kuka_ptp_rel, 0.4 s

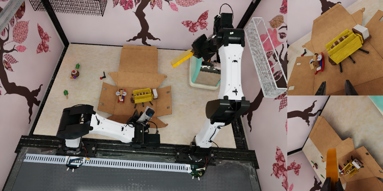R joints 0 104 128 -82 -22 47, 406 -243 331, 49 38 -79, -49 -63 -61, 7. L joints -87 106 64 -47 -70 -55, 170 -3 120, 94 3 -33, -16 -83 -53, 27. Camera -184 -35 915, 50 1 -87, 6 -100 2

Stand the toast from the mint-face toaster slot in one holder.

R: PTP_REL {A1 5.02, A2 -0.55, A3 -2.49, A4 -2.29, A5 -1.19, A6 10.86}
R: GRIP(1.2)
L: GRIP(26.4)
